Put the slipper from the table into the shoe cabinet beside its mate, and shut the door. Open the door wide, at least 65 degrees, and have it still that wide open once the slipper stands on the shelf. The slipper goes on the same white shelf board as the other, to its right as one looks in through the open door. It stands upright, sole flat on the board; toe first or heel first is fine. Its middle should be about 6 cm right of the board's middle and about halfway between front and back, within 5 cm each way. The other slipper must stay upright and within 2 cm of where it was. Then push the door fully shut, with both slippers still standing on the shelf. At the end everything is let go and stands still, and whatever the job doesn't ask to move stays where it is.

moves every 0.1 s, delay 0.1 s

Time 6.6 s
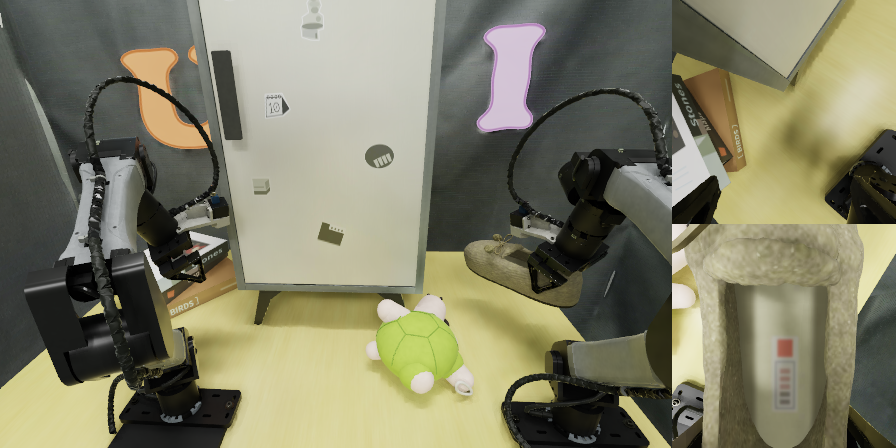C524 R599591381502593535583479551074 L434582391526587543547527416093

R498483476498461481490 L533488488498511494500
R492488484502460484490 L531483487498509494500
R487491490504459487490 L530480487499508493500
R474495494504460496490 L531479486498508492500
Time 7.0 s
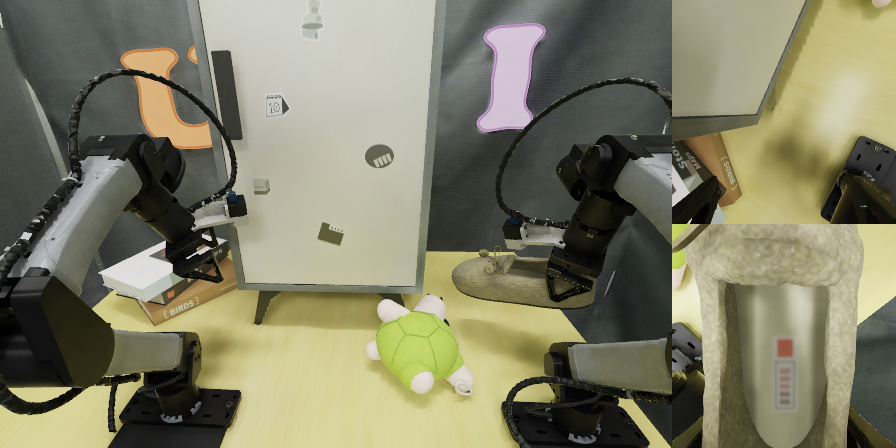C524 R596588374502595531552472581074 L445579387538585535532524408093

R463498496503463504490 L531478487497507492500
R447498495499470516490 L534476487496507491500
R434497493494477526490 L536475488496508490500
R425494492490485533490 L540472487495508489500
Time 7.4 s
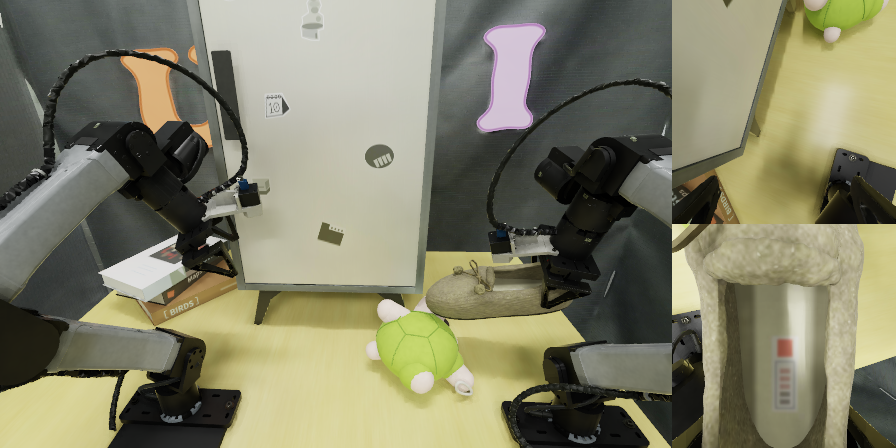C524 R583589372483595526520478595074 L456572381550583525517519403093

R419490493489492536490 L544469487495509487500
R416484495493496538490 L555465486493511486500
R415479496496498538490 L562463485491512486500
R423475498497501536490 L564466487489512488500
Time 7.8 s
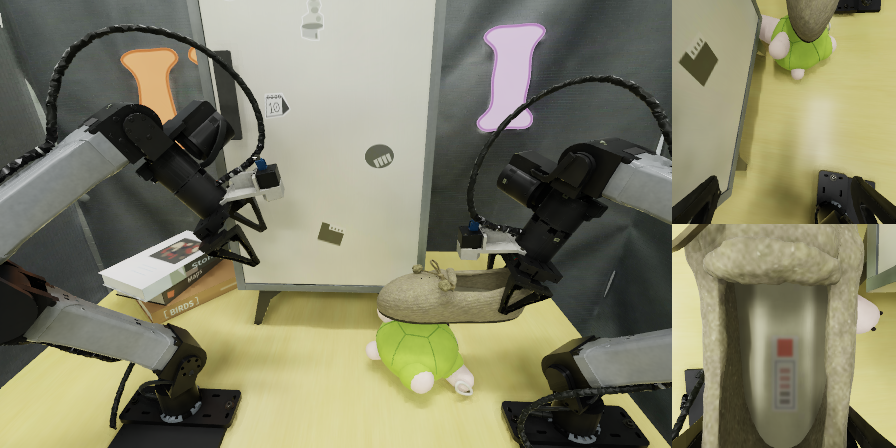C524 R561589368455589510511494599074 L471564375561579510502511401093

R429470500498502534490 L561471489488510489500
R443470503499504529490 L547478492490507491500
R454472503500503525490 L536482492492505492500
R468476505501503519490 L520483492496503493500
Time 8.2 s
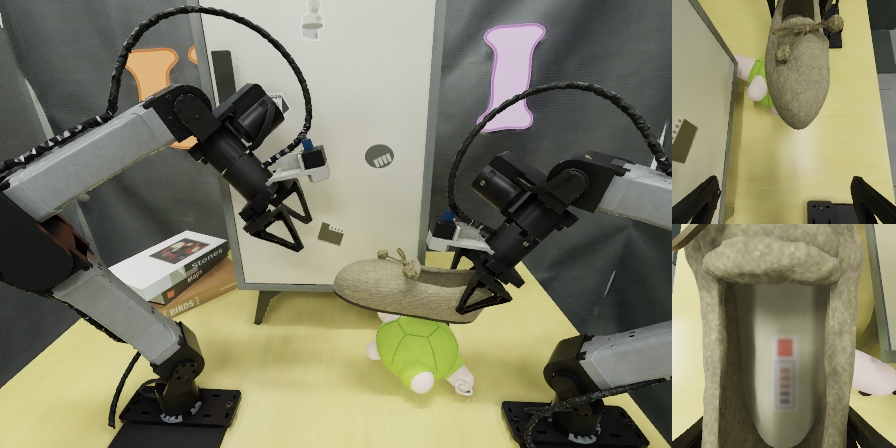C524 R546587366438578506512502599074 L488560374563577495493500400093

R478479505503502515490 L511484494498502493500
R484481504503501512490 L506489496499501495500
R486483503504500511490 L505491497499501496500
R487485503504499510490 L504492497499501496500
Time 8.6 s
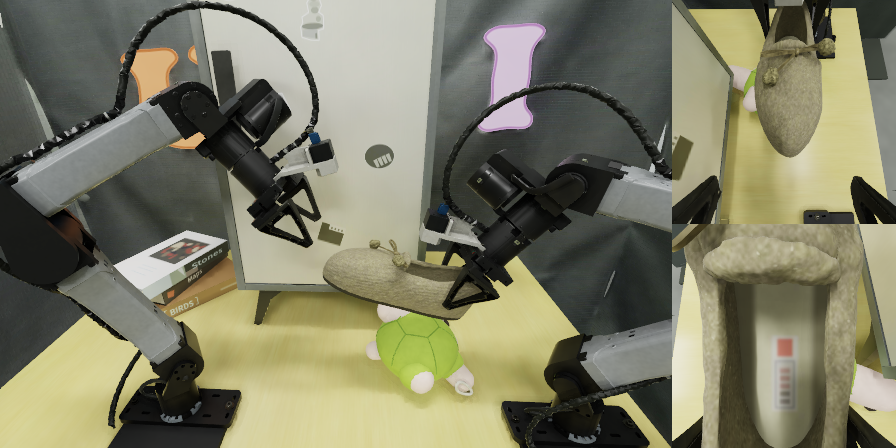C524 R543586367435575507515504599074 L489558373565575494493499400093

R488484503504499510490 L504491497499502496500
R489486503504499509490 L504493498500502497500
R492488503504499507490 L503494498
R494491502503499505490 L502498499
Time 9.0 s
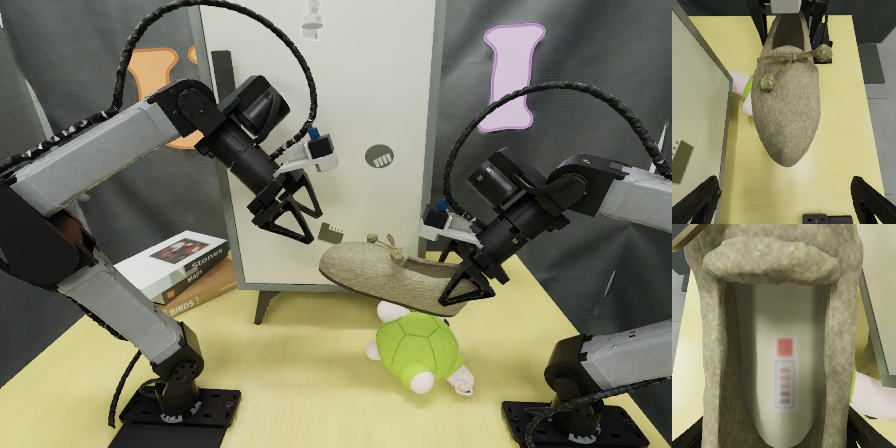C524 R541583367430571508514503599074 L490556373568573493492499400093

R497496502502499502490
R499499501
R500500501
hold
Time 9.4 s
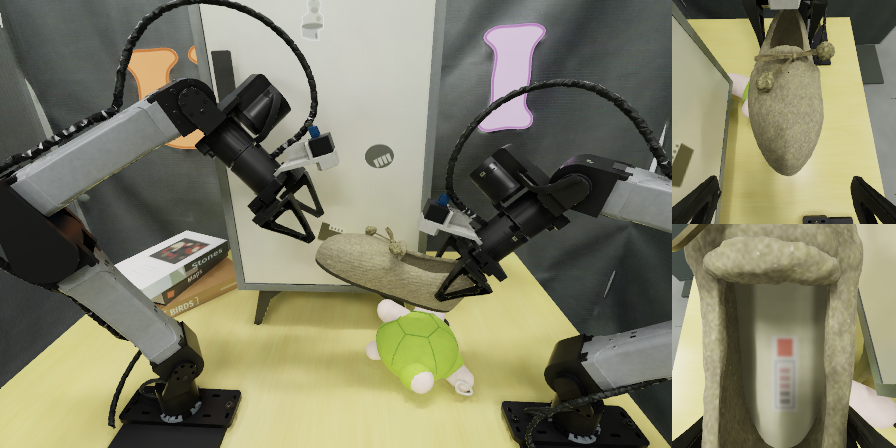C524 R540582368428569508513502599074 L491556373568573493491498400093

hold
L508506500
L517512499499500500500
L526522498
L531530501499498502500
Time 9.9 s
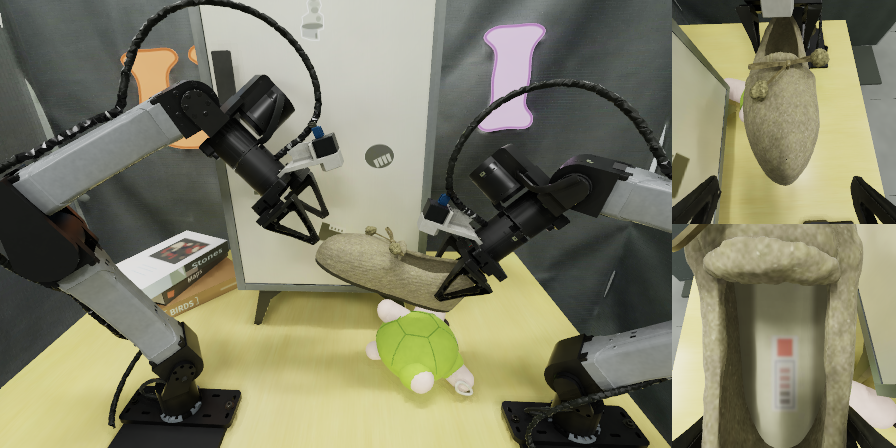C524 R540582368428569508513502599074 L494558371568573490488497401093

L530530503500497501500
L527525505501496500500
L521520506501496499500
L517516506502496499500
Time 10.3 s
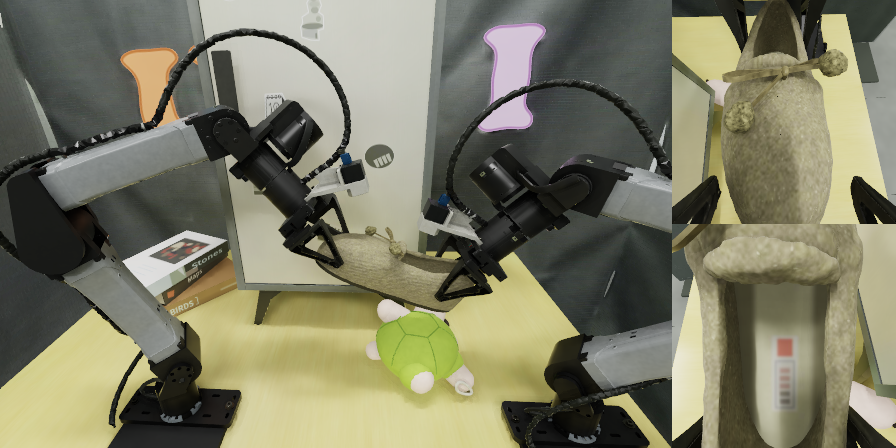C524 R540582368428569508513501599074 L503567369567574488487496401093

L511511506502496500500
L506508505501497500500
L503506505501497501500
L500507505501497501500
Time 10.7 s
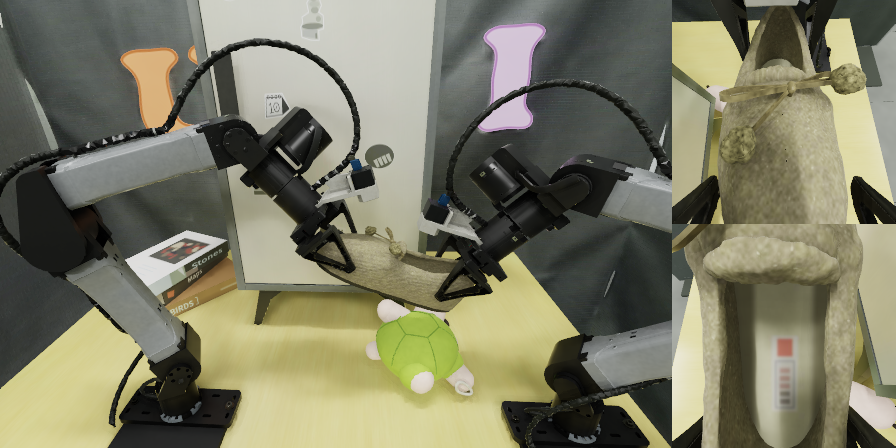C524 R540582368428569508513501599074 L506568370568572489488497401093

L499508505501497502500
L499508504501497502500
L498506503
L499503502
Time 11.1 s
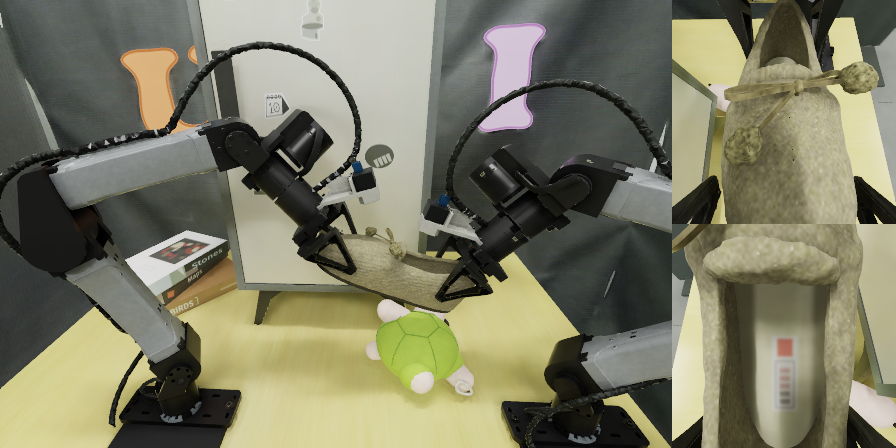C524 R540582368429570508513502599074 L506569371567573491490497401093

hold
hold
L499499500500500500460
L499499499500501500460
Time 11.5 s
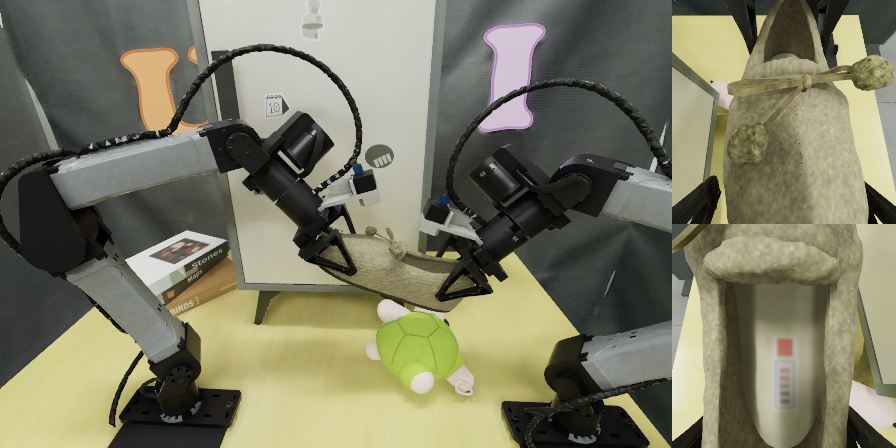C524 R540582368429570509513501599074 L506570371567574492491497400081

L499499500500501500460
L499499500500500500460
L499499500500500500460
hold
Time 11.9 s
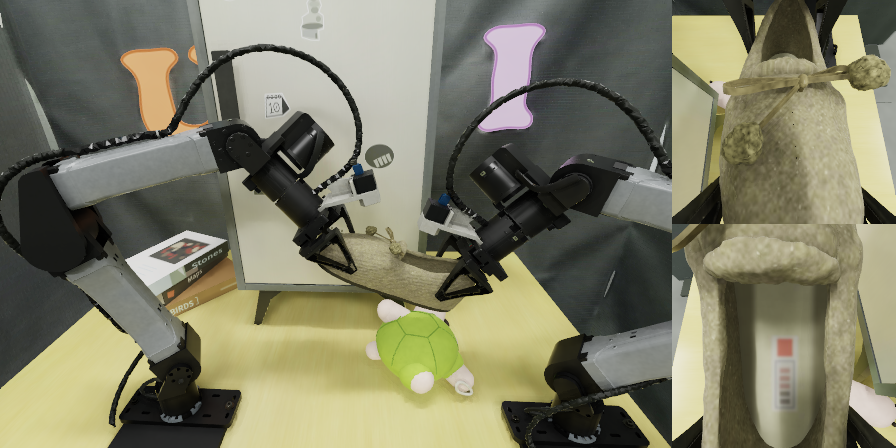C524 R540582368429570509513501599074 L506570371567574492491497400081

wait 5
R500500500500500500520
R500500500500500500520
R500500500500500500518
R501504499 L503497500
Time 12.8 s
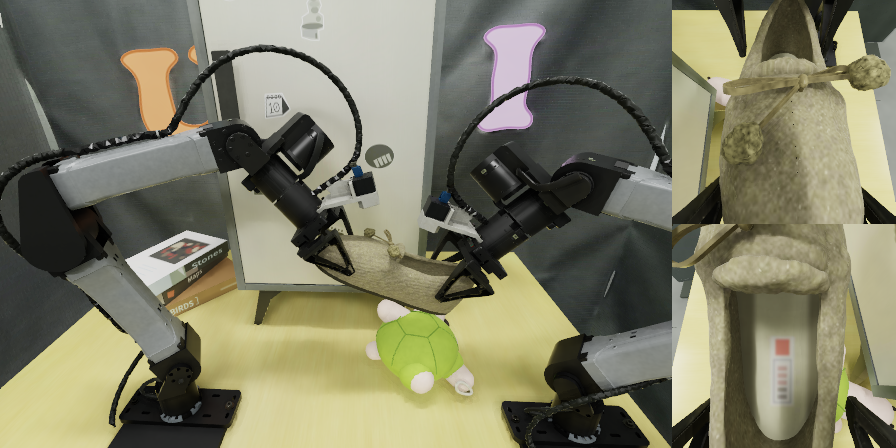C524 R540580368427568509513500599092 L504571370565575491491496400081

R502506498 L504495501501501497490
R502506499 L505495501501500497490
R502506499 L505495501501500497490
R502506499 L505495501501501497490
R510497498 L504496502
R518489497 L503496501
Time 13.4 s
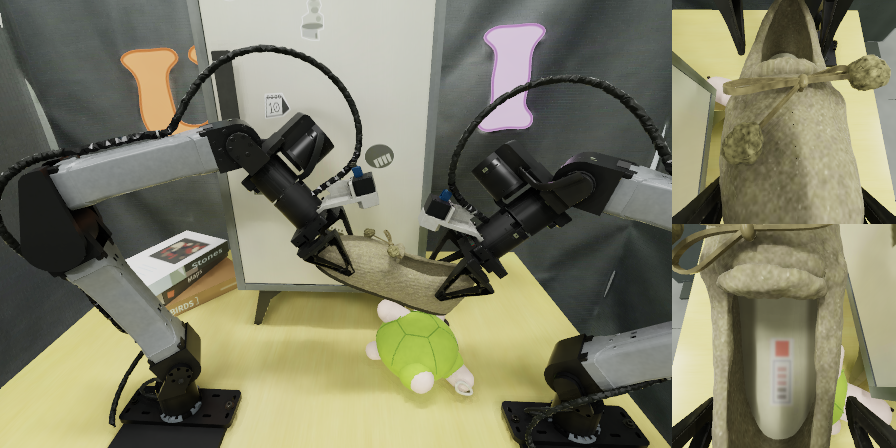C524 R540580368427568509512500599092 L505570371566575492491497400081

R529474495 L502497500
R536462493 L501498499
R532462491503502500500 L493505494
R524469488504505499500 L484511489499501501490
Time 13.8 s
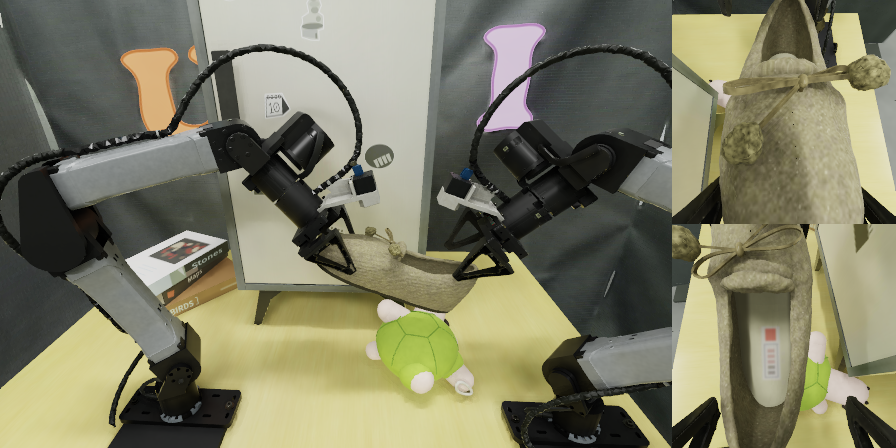C524 R550568371427566518520496598092 L505570371567574492491498400081

R503475493506505502500 L470520475498505501490
R489473505509509505500 L459525461497509501490
R472469519511513510500 L455524447495515499490
R461462532513517515500 L455519439493520498490
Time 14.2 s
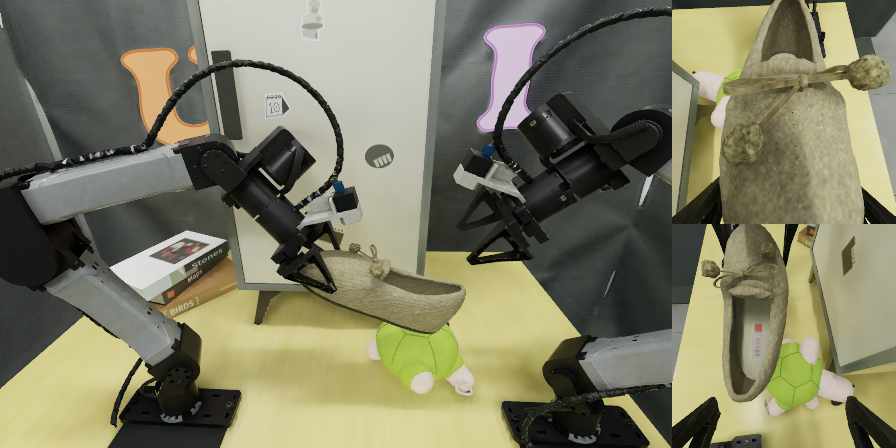C524 R547562366425563520517489598092 L494576361567573486481498402081

R448455542515522520500 L457514434491523499490
R439453549516525522500 L457514433489525501490
R432452548516528524500 L456513437489524504490
R430452547517530526500 L455513441489523505490
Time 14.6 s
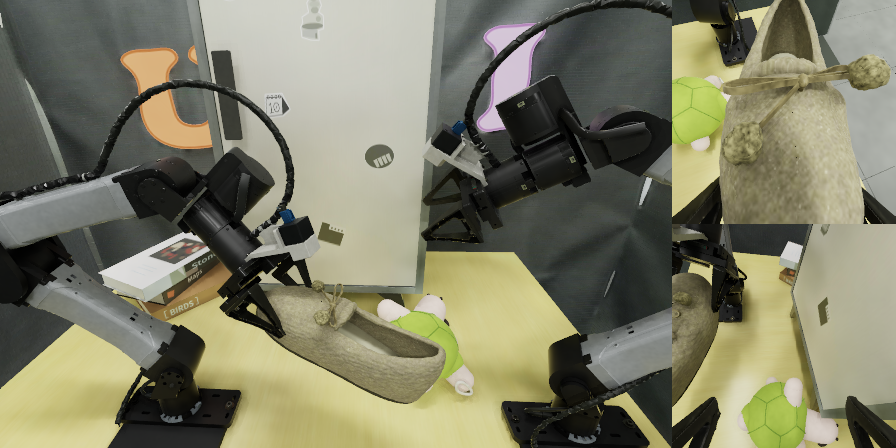C524 R529552373420547536529479593092 L482577339564567461453494412081

R432450543517531528500 L456510447490523506490
R436448540517531529500 L458509452491522506490
R440449535516531529500 L460507457491520506490
R445445530516530530500 L461506459492520506490
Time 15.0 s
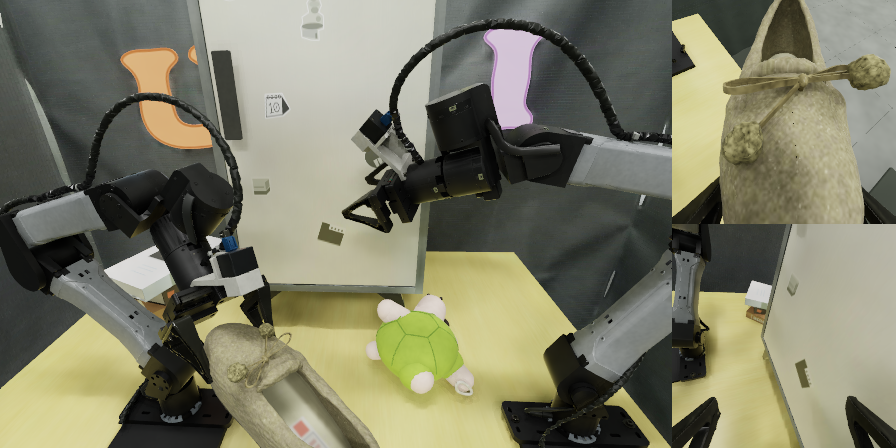C524 R503547381423528558551470581092 L467578322548563438429486431081

R450442525515530531500 L465504464492518505490
R454440522515529532500 L470503467493516504490
R461444519514528531500 L479502476494511503490
R465450517513527529500 L486502482495507502490
